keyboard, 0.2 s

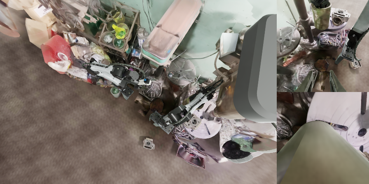R 445 1082 185, 7 99 -11, 56 -13 -82, 19. L 66 972 295, 81 54 -23, -27 0 -96, 30. Camera 1680, 0 97 25, 100 0 0

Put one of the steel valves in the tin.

R> d1 L> x1
